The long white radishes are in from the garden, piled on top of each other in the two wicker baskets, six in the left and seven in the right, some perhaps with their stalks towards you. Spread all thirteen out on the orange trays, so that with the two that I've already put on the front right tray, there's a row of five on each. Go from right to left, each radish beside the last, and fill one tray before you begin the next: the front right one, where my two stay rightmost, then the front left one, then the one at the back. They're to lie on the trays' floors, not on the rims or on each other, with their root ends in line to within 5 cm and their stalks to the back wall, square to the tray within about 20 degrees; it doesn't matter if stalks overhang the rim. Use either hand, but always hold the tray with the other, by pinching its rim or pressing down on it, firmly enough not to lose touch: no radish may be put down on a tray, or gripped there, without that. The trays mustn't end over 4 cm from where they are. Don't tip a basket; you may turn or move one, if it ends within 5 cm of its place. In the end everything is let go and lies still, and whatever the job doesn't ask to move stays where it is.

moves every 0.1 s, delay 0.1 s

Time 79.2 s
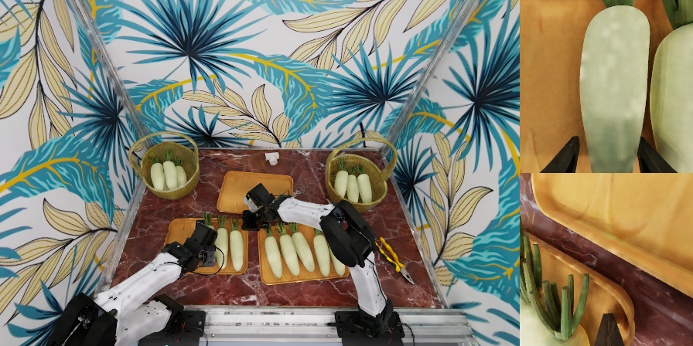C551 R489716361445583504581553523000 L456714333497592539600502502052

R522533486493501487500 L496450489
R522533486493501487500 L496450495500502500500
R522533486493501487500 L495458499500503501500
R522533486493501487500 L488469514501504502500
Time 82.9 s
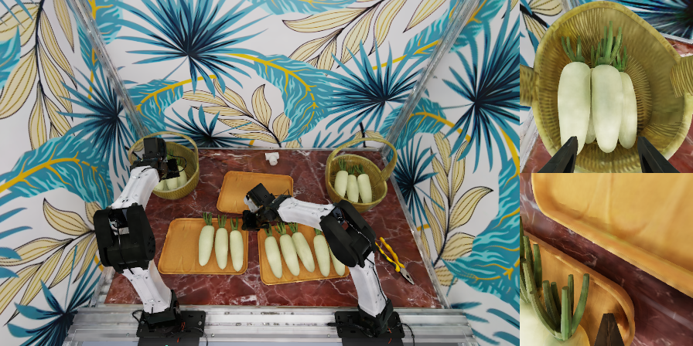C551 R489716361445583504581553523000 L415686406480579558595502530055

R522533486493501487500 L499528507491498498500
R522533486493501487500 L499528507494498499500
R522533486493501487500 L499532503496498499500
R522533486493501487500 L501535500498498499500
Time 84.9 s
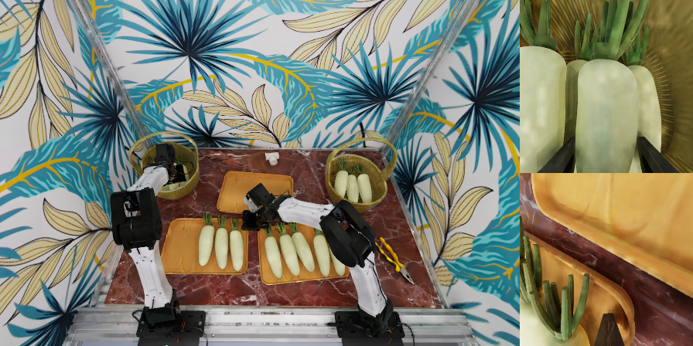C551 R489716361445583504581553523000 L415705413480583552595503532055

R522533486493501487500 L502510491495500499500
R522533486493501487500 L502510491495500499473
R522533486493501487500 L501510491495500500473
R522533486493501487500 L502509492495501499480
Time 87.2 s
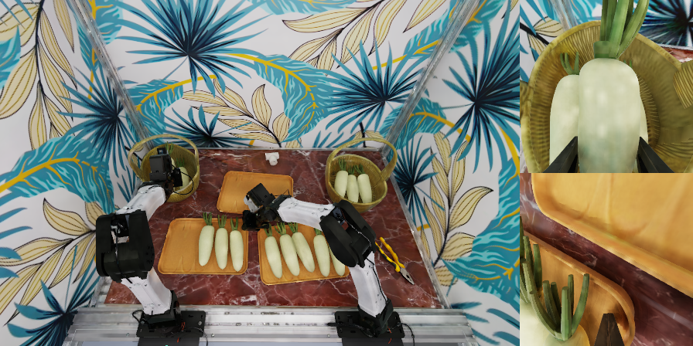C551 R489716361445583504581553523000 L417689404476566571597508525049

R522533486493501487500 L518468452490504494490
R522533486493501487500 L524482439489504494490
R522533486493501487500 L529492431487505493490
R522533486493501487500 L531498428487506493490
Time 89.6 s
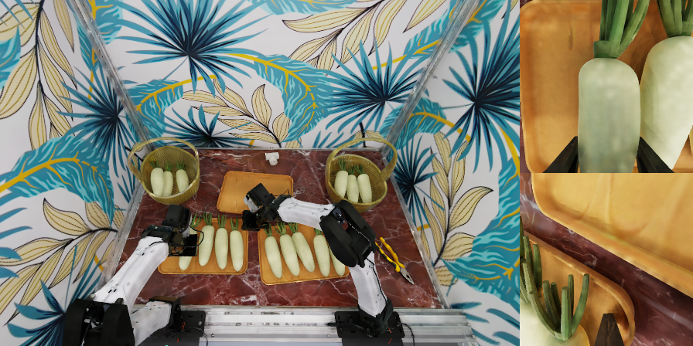C551 R489716361445583504581553523000 L443708337498596526600501501049

R523533486493501487500 L500492508504500500490
R523533486493501487500 L500495505
R522533486493501487500 L499497503
R522533486493501487500 L499500500
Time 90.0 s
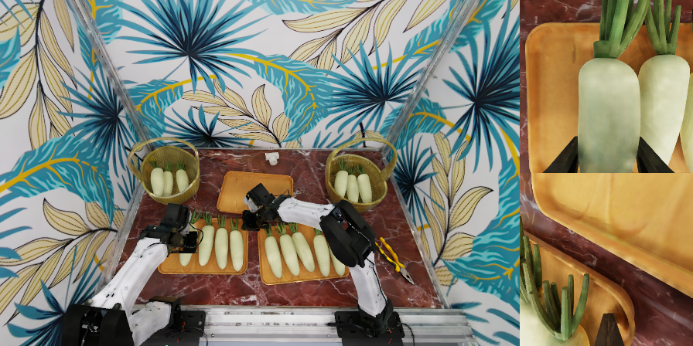C551 R489716361445583504581553523000 L444705339499595532600500501049

R522533486493501487500 L499502499
R522533486493501487500 L499502498
R522533486493501487500 L500502498
R522533486493501487500 L500502498
R522533486493501487500 L500502498
R522533486493501487500 L500502499
R522533486493501487500 L500502499
R522533486493501487500
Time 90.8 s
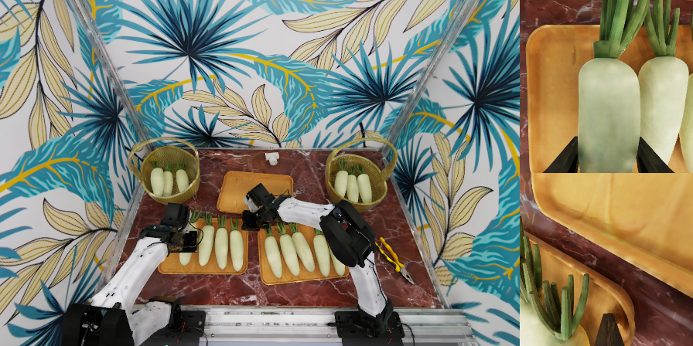C551 R489716361445583504581553523000 L444705340499595532600500501049

R523533486493501487500
R522533486493501487500
R522533486493501487500 L500507501498500499490
R523533486493501487500 L500515502496500499490
R522533486493501487500 L500521503496500499490
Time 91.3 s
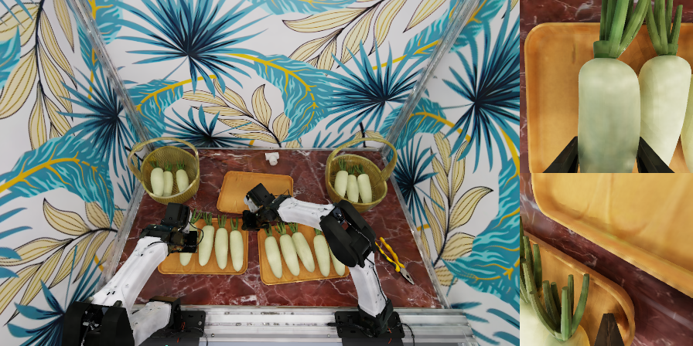C551 R489716361445583504581553523000 L444706340499595530600501501049

R522533486493501487500 L500524504
R522533486493501487500 L500521500
R522533486493501487500 L500519496499501500490
R523533486493501487500 L500512498500501500514
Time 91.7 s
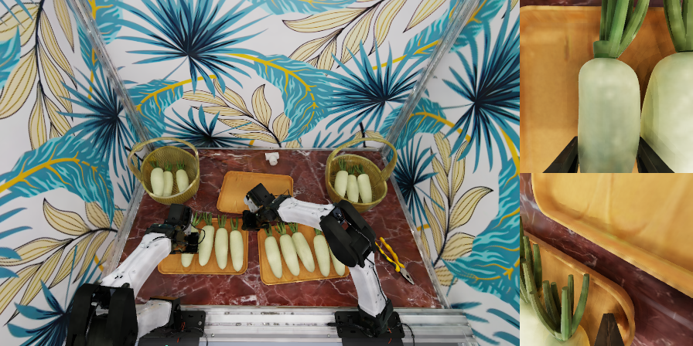C551 R489716361445583504581553523000 L443712340499596527600500502049

R522533486493501487500 L500508499500501500508
R522533486493501487500 L500507497499501500506
R523533486493501487500 L500506495
R523533486493501487500 L500506495
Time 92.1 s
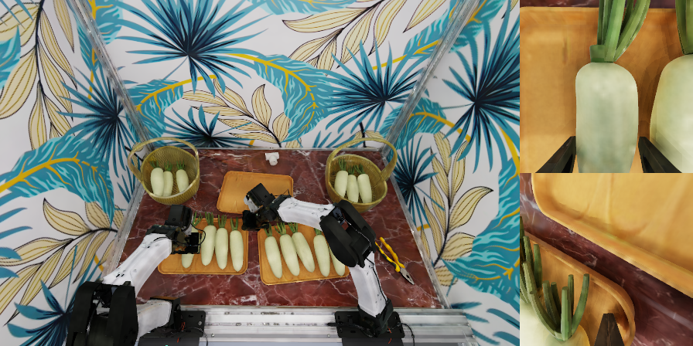C551 R489716361445583504581553523000 L443713341499596528600500502057

R523533486493501487500 L500506495
R522533486493501487500 L500506495
R522533486493501487500 L499492490497501501500
R522533486493501487500 L498477485495500501500
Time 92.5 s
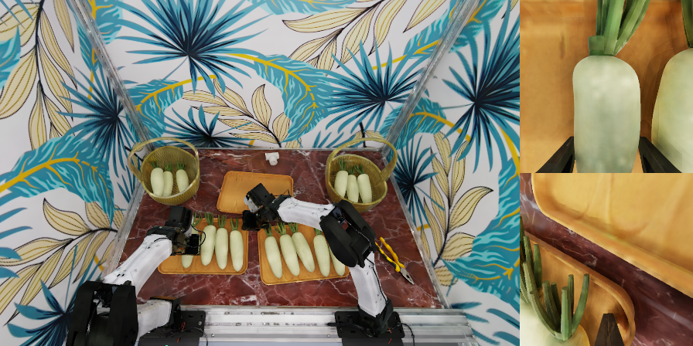C551 R489716361445583504581553523000 L443714340499596527600500501057

R522533486493501487500 L497458485496501501500
R522533486493501487500 L497443489
R522533486493501487500 L493445501503501500500
R523533486493501487500 L489454508505500500500
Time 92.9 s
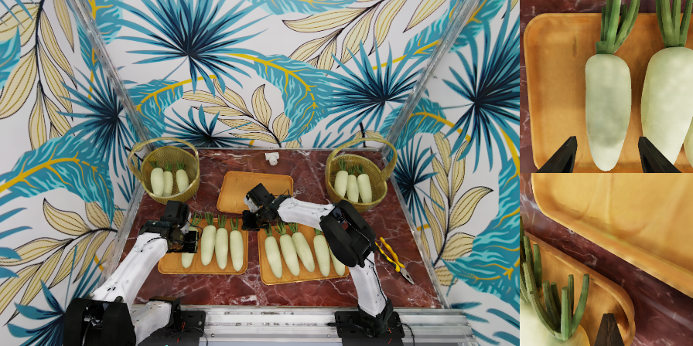C551 R489716361445583504581553523000 L443702339499596527600501501057

R522533486493501487500 L477464525508498501505
R522533486493501487500 L470466541513497501505
R522533486493501487500 L459465559517494502500
R523533486493501487500 L453463571521492502500
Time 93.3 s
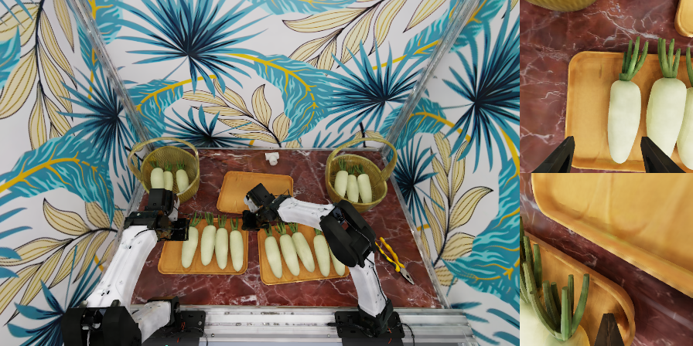C551 R489716361445583504581553523000 L435692346497594534600501506061

R523533486493501487500 L450463578524491503500
R523533486493501487500 L450464580525490504500
R522533486493501487500 L455468574523491504500
R522533486493501487500 L458471569522491504500
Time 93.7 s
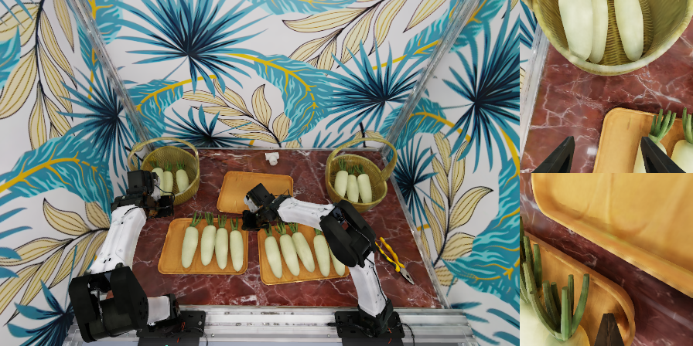C551 R489716361445583504581553523000 L419686367490587549598501519061

R522533486493501487500 L466474556519493504500
R523533486493501487500 L472476546516494503500
R523533486493501487500 L482479531512496502500
R523533486493501487500 L488482522509497501500
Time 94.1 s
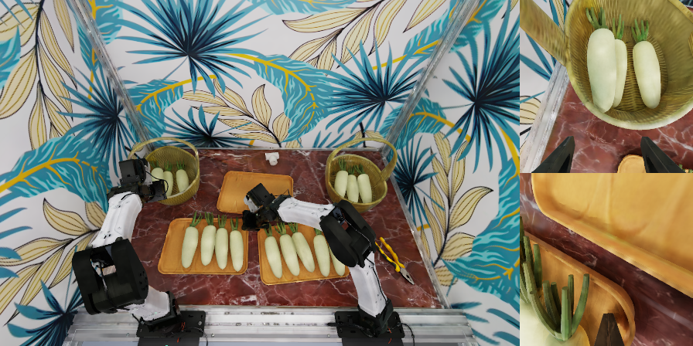C551 R489716361445583504581553523000 L409684381484580558597501525061

R522533486493501487500 L493484514506498500500
R522533486493501487500 L496486511505498500500
R522533486493501487500 L496487510505498500500
R523533486493501487500 L497488508505498500500
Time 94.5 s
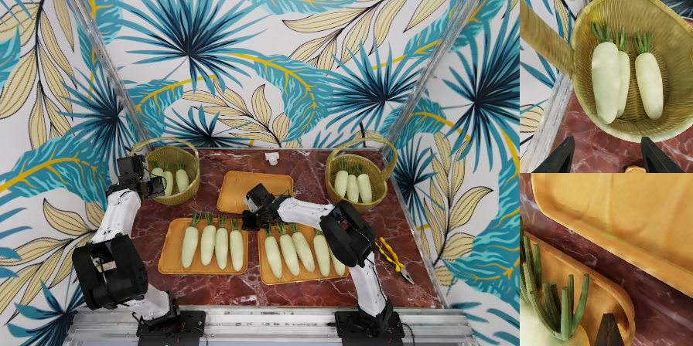C551 R489716361445583504581553523000 L407682384483578560597501525061

R522533486493501487500 L497488508505498500500
R523533486493501487500 L498489507504498500500
R522533486493501487500 L498491506503499500500
R523533486493501487500 L499496503
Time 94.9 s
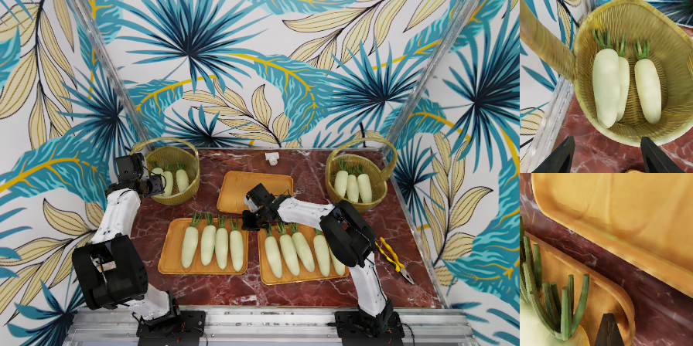C551 R489716361445583504581553523000 L407680385482576562596501527061

R522533486493501487500
R523533486493501487500 L500502499
R522533486493501487500 L500503499
R522533486493501487500 L500502499
R522533486493501487500 L500502499
R523533486493501487500 L500502499
R523533486493501487500
R523533486493501487500
R522533486493501487500
R522533486493501487500
R522533486493501487500
R523533486493501487500
R523533486493501487500
R523533486493501487500
R522533486493501487500
R522533486493501487500
R522533486493501487500 L495504501497497508500
R523533486493501487500 L490506503494495516500
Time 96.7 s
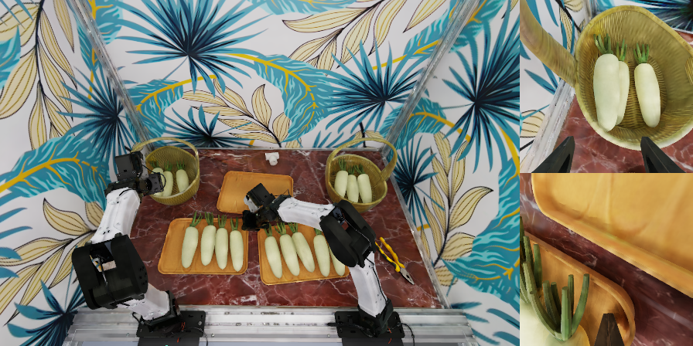C551 R489716361444583504581553523000 L406679386482576563596500527061

R523533486493501487500 L492511509490494526500
R523533486493501487500 L496512515487494532500
R522533486493501487500 L500511521489496529500
R522533486493501487500 L499507524492497524500
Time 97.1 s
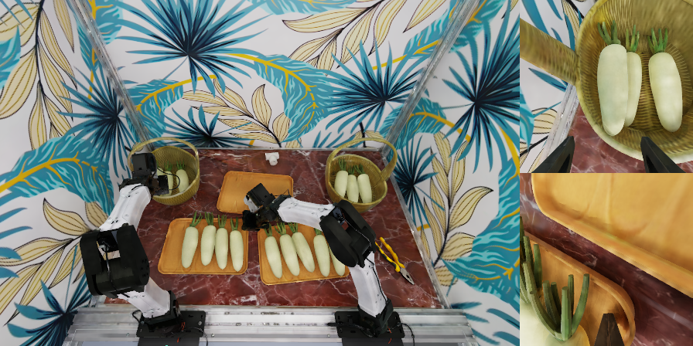C551 R489716361444583504581553523000 L407686388469578555594518529061

R522533486493501487500 L494507525497498515500
R523533486493501487500 L492509526499499507500
R523533486493501487500 L489513525501500504500
R522532486493501487500 L487515523502501503500
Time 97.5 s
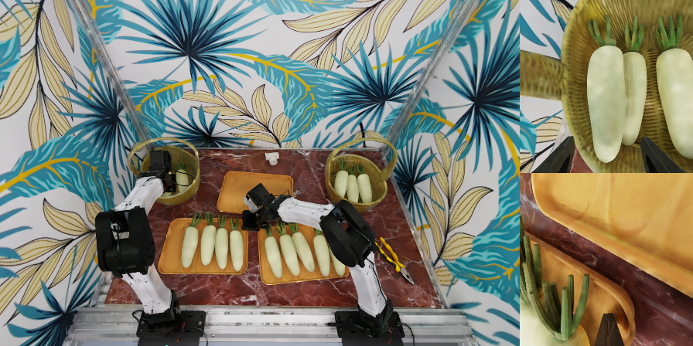C551 R489716361444583504581553523000 L407694396457577548590534526061

R522533486493501487500 L485516519503501503500
R522533486493501487500 L483516518503500502500
R522533486493501487500 L487511513503500502500
R523533486493501487500 L492508509501500501500
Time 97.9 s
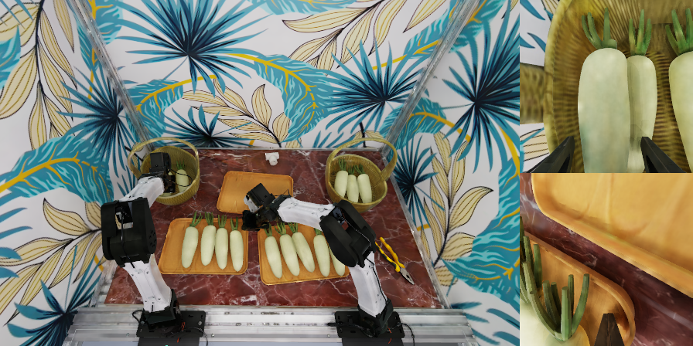C551 R489716361444583504581553523000 L404701399456577547590535526061

R523533486493501487500 L496500506
R522533486493501487500 L497498504
R522533486493501487500 L498498504
R522533486493501487500 L498498503
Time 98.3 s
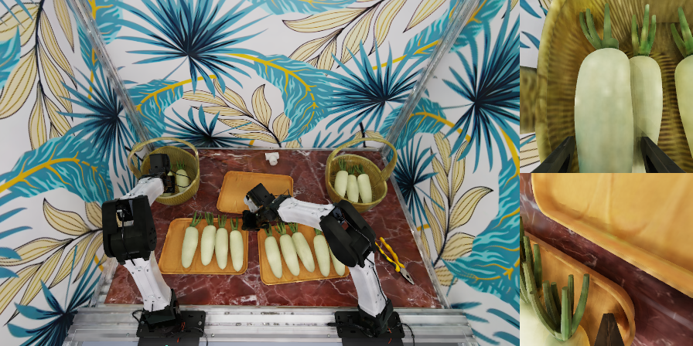C551 R489716361444583504581553523000 L402703401457576548590535526061

R522532486493501487500 L498498503
R523533486493501487500 L498498503
R523533486493501487500 L498498502
R523533486493501487500 L498498501
R522533486493501487500 L499499500
R522532486493501487500
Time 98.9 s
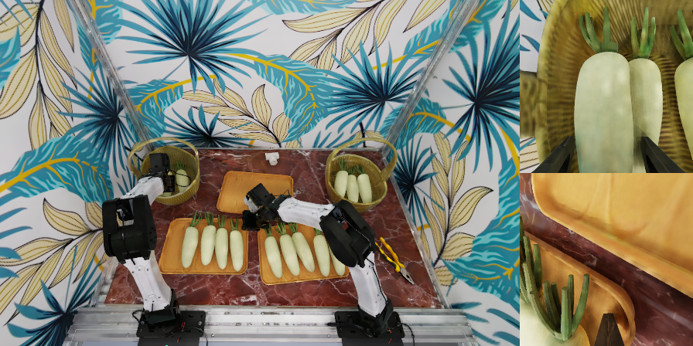C551 R489716361444583504581553523000 L402703402457576548590535526061

R522533486493501487500
R522533486493501487500
R523533486493501487500 L499499500500499501467
R523533486493501487500 L499499500500499501467
R523533486493501487500 L500499500501500500481
R522533486493501487500 L500499500500500500482
